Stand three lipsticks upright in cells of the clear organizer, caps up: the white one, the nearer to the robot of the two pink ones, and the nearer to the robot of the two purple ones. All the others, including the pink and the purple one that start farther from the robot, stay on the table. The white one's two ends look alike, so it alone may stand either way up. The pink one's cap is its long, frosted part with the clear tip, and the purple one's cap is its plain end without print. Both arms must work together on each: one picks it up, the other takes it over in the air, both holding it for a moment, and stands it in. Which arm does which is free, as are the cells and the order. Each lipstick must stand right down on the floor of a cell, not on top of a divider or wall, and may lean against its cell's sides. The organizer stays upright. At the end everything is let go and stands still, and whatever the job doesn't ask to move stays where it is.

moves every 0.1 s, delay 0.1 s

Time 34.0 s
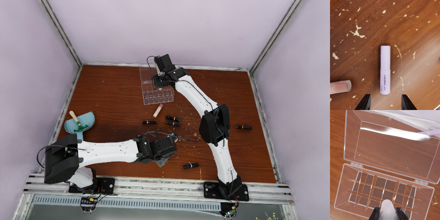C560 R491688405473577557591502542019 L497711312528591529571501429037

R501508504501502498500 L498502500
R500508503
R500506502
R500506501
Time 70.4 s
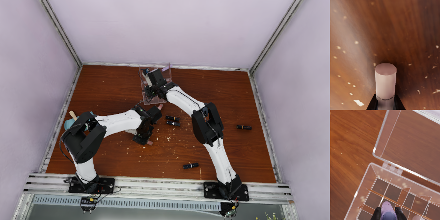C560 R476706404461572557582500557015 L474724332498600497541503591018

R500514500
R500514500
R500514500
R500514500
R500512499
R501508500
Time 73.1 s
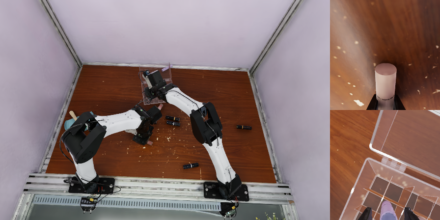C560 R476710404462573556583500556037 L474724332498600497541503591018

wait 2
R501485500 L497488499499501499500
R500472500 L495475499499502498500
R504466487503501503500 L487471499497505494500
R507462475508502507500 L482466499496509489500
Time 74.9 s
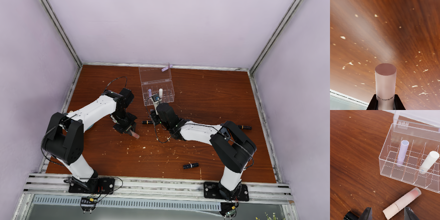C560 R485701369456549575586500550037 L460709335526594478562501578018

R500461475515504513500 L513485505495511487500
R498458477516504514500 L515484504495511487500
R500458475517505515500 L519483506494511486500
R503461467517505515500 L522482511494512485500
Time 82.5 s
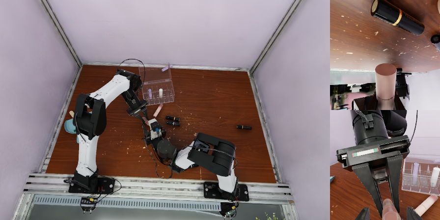C560 R477692346453501588588505547042 L477700348547575453580488559018

hold
R502501501500500501495
R503501503500500500495
R503501502500500500492
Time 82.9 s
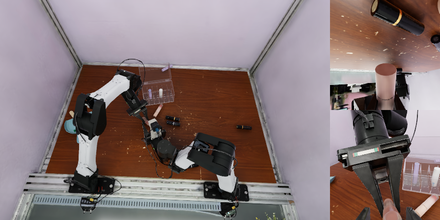C560 R477692346453501588588506547039 L477700348547575453580488559018

R503501501500500500492
R502502500500500500492
R502502499500500500492
R502502499500500499492
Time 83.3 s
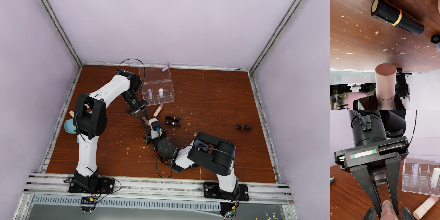C560 R477692347453501588588506547028 L477700348547575453580488559018

R502502499500500499492
R502502499500500499492
R502502499500500499492
R501502499500499499492
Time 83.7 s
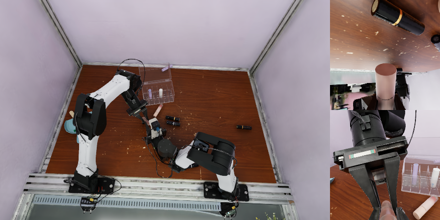C560 R477692347453501588588507547019 L477700348547575453580488559018

R501502499500499499495
R501502499500500499495
R501502499500500499506
R502502499
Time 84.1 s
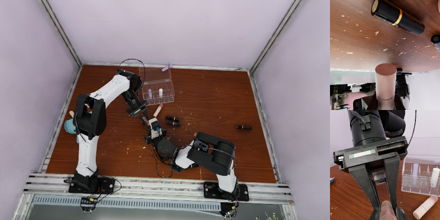C560 R477692347453501588588507547018 L477700348547575453580488559018

R501502499
R501502499
R501502499
R501502499
R501502499
R501502499
R501502499
R501502499
R501502499
R501502499
R502502499
R502502499
R501502500
R501502500
R501502500
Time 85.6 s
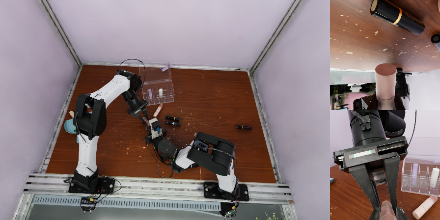C560 R478692347453500588588506547018 L477700348547575452580488559018

R501502500
R500502500
R500502499
R500502499 L500500500500500500520
R500502500 L500500500500500500520
L500500500500500500513
hold
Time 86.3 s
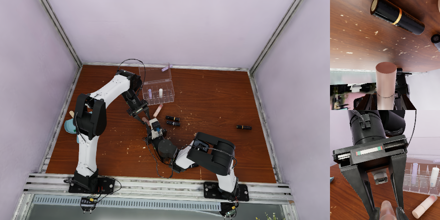C560 R478693347453501588588506547018 L477700348547575452580488559036

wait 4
R505492493 L494492505
R511484486499499499500 L489483510
R515480502494500496500 L479479504502496499500
R515474520491500495500 L469484494502492499500
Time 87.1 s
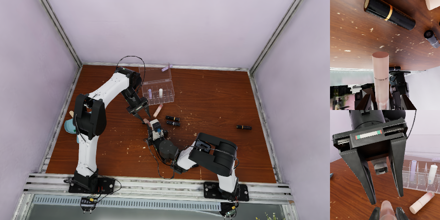C560 R480693345453503588588504547018 L477696350548575455580484558037

R510481527489500494500 L468491486501491500500
R508492536486499491500 L471490492504493499500
R504500535484497488500 L474492500506494499500
R503501532484496489500 L476498502504496500500
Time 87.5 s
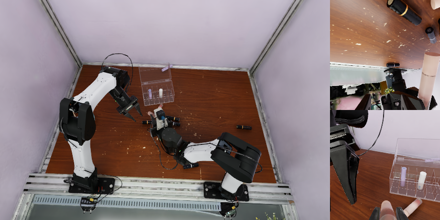C560 R484686355455513588589504545018 L467690347553576462574481564037

R505496533484497490500 L478501503502497501500
R505494532484496490500 L481501504501499502500
R505492531485497491500 L482502503500500503500
R507490532485497491500 L484502502500501504500
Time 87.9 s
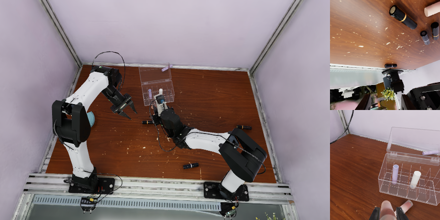C560 R487685368457530585589502545018 L462688349555576467571478567037

R507493532483497490500 L486501502500501504500
R507497531483498490500 L489503501499501504500
R508501532482498489500 L491504500498501503500
R510504531482498488500 L492505500498501503500
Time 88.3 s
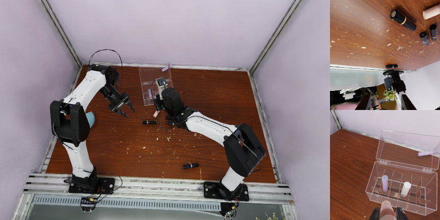C560 R489680381459543580590503544018 L459687350554578468572477566037

R510502530482498488500 L493506500498500503500
R512500530483499488500 L493507500498500503500
R512500530482499488500 L493507500498500503500
R512502528483499488500 L493507500498500503500
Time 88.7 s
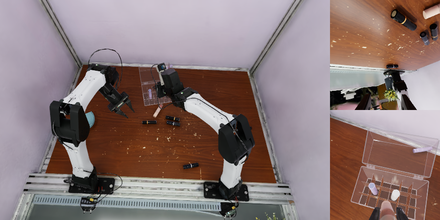C560 R491678394464558573590502543018 L459686350554578468572477565037

R513509523483499489500 L493507500498500502500
R514516515484498490500 L494507500498500502500
R512518509486498491500 L494507500498500503500
R510515505489498493500 L494507500497500503500
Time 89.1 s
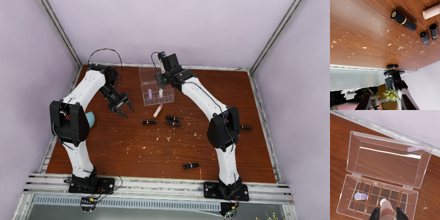C560 R494679405469569565591501542018 L459686350554578468572477565037

R508513501492499494500 L494507500497500503500
R506510499494499496500 L494507500497500502500
R505507500496499497500 L495507500498500502500
R504505502498499498500 L495507500498500502500
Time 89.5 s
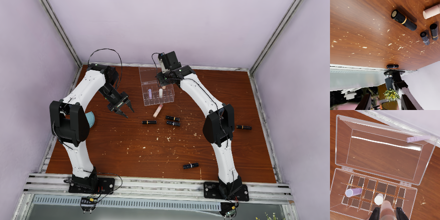C560 R496684406472576559590500543018 L459686350554578468572477565037

R504503504 L495508500497499503500
R503503504 L495508500497499503500
R503505503 L495507500497499502500
R502504503 L495507500498500502500
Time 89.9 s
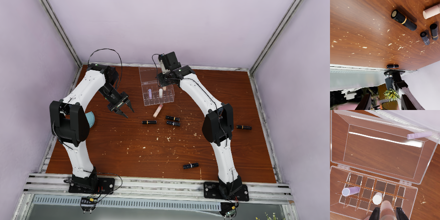C560 R496686407473577557590499543018 L459686350554578467572477565037

R502504502 L495508500497499503500
R502500502 L495507500497499503500
R502500502 L495508500497499502500
R502499502 L494508500498500502500
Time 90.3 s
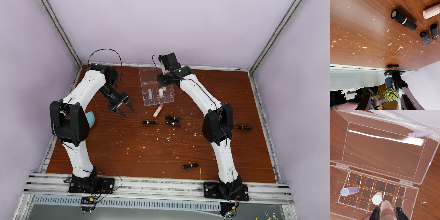C560 R496688407473577557590499543018 L459686350554578467572477565037

R502499502 L495508500497499502500
R502499502 L495507500497499503500
R502499502 L495508500497499503500
R502499502 L495508500497499503500
R502499502 L495508500497499503500
R502499502 L495508500497500502500
R502499502 L495507500498500502500
L495507500497499502500
L495507500497499502500
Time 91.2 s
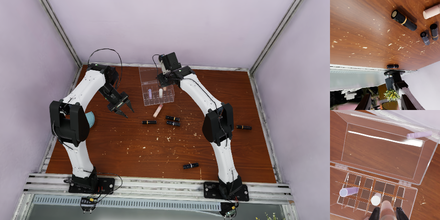C560 R497687407473577558590499543018 L459686350554578468573477565037

L495507500497499502500
L495507500497500502500
L496507500497500502500
L496507500498500502500
L497507500
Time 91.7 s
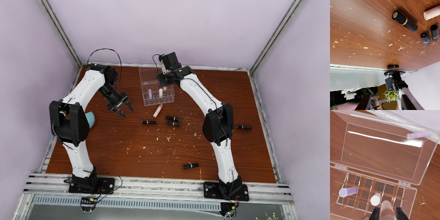C560 R497687407473577558590499544018 L458686350553578468572478565037

L497507500
L498507500
L498507500
L498506500
L498506500
L498506500
L498506500
R502502499 L498507500
R504503499501500502500 L498506500
R505503498 L498506500
R505498499502500502500 L499506500
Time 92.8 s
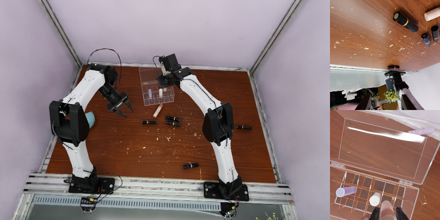C560 R497692407474579556590499544018 L458687350553579468573478565037

R501485501505500503500 L499506500
R499479501506500504500 L499506500
R499480500506500504500 L499506500
R499482500505500503500 L499506500
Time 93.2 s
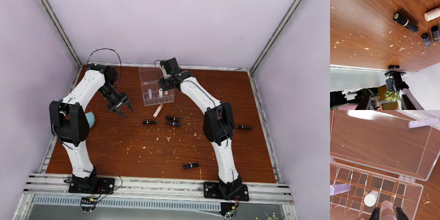C560 R499697407474579555590500543018 L458687350553579467573478565037

R499483500505500503500 L499505500
R499486500504500502500 L499504500
R499489499503500502500 L499502500
R499486500504500502500
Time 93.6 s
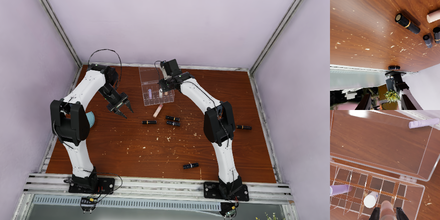C560 R498698407473578556590500543018 L458688350552578466573480565037

R499488500504500502500
R499489499503500502500
R499488500504500502500
R499488500504500502500
